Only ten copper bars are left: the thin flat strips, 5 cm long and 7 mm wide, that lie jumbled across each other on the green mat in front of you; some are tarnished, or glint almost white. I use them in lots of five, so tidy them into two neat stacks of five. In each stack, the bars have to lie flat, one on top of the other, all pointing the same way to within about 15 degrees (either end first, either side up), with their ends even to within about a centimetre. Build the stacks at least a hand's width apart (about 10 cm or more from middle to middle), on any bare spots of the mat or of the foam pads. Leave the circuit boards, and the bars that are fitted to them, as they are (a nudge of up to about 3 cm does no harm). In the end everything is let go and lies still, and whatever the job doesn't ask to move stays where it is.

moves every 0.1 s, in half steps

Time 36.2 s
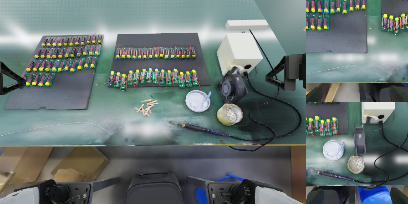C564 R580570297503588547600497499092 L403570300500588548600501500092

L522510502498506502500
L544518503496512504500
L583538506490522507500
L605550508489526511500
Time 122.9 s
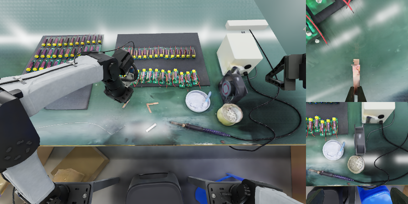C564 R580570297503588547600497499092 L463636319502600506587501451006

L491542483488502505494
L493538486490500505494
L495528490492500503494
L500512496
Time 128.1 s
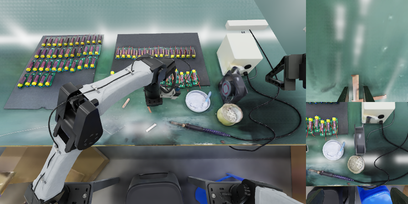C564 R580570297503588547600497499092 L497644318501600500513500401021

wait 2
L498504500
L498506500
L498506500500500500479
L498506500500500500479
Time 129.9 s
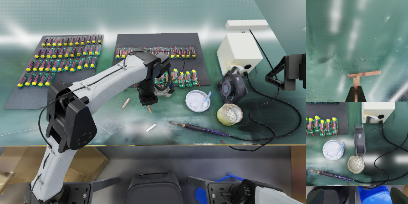C564 R580570297503588547600497499092 L487638317496600496531497405006

L377426521513378491495
L375448513512372493495
L404476505510396495495
L436492501508420495495
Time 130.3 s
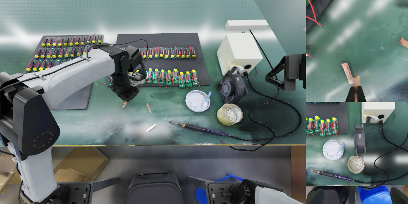C564 R580570297503588547600497499092 L467636319498600498578501438006

L464500505508450495495
L482498505508472495495
L495482508508486493495
L499470508508490493495
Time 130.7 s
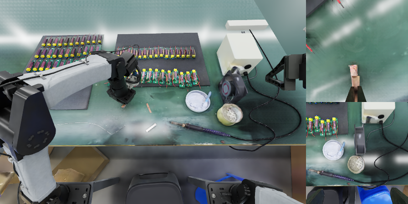C564 R580570297503588547600497499092 L463641319497600497586501448006

L501466510508492493495
L501466508508494495495
L503466508510494495495
L503466508510496493495
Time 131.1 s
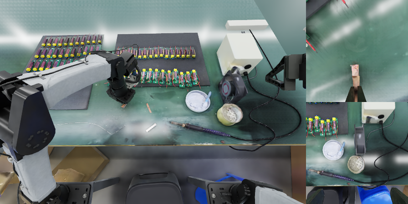C564 R580570297503588547600497499092 L463640319498600498586501450006

L503468508508496495495
L500474506506498496495
L500488504
L500494502
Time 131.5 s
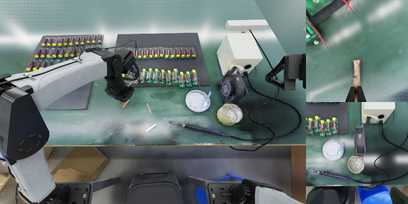C564 R580570297503588547600497499092 L463637320499600501587501451006

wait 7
L502498502
L502498502
hold
L502510502
L502520504
L502528502
L500538498
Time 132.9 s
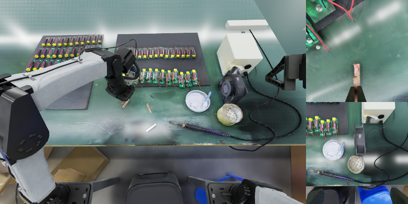C564 R580570297503588547600497499092 L464637322501600504587501451006

L495540490
L493542484492500505495
L493538484492500505495
L493534486492500505495
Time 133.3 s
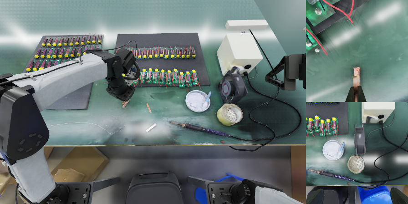C564 R580570297503588547600497499092 L464638322502600505587501451006

L493534486492500505495
L493532486492500505495
L493534486492500505495
L493530488492500505495
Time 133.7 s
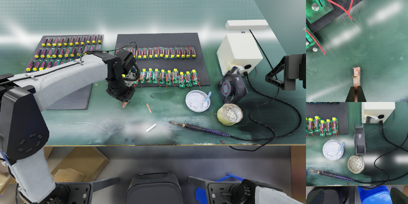C564 R580570297503588547600497499092 L464639321501600504587501451006

L495526490494500504495
L497522492494500502495
L498516494
L500508498
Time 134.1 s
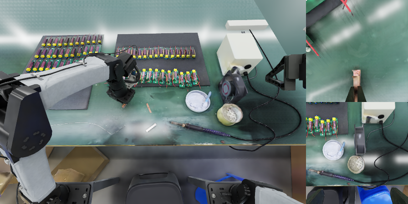C564 R580570297503588547600497499092 L464642320500600502587501451006

hold
hold
hold
L500500500500500500517
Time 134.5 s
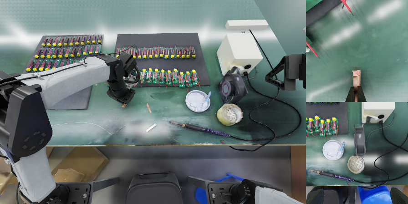C564 R580570297503588547600497499092 L464642320500600501587501451009

L500500500500500500517
L500500500500500500512
hold
hold
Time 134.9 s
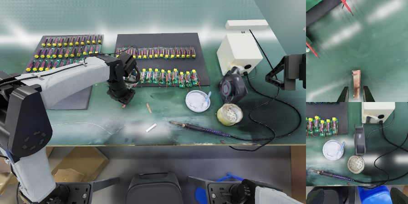C564 R580570297503588547600497499092 L464642320500600501587501451021

hold
L502472506508500495500
L507444512514500493500
L524436498506484496500
L541430487500466500500
L579430490504432498500
L618444491510406495500
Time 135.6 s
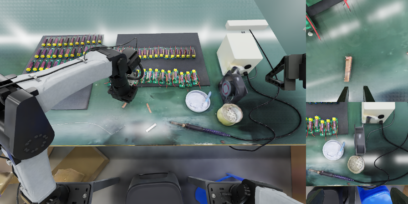C564 R580570297503588547600497499092 L469634318498600500595501468021

L627476482508388495500
L623496477502376498500
L593506483502394498500
L570510493504414498500
